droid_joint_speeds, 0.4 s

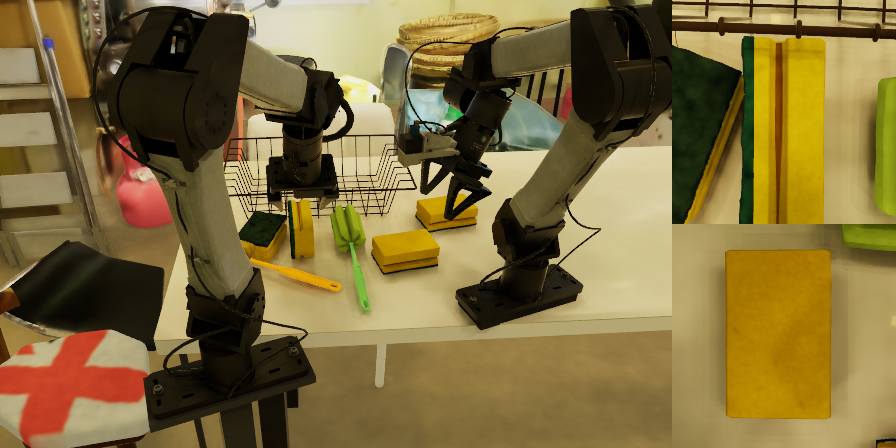R joints -4 66 45 -69 -25 -88, 165 -171 112, 2 42 -91, 99 -11 -2, 92. L joints -43 80 52 -39 -12 -26, 248 43 105, 41 -10 -91, -25 -97 0, 65. Camera -505 286 557, 79 -32 -53, -37 -93 0

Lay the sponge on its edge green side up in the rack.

[0.00, 0.00, 0.00, 0.00, 0.00, 0.00, 0.00, 0.06, 0.33, -0.17, 0.52, 0.03, 0.07, 0.31]
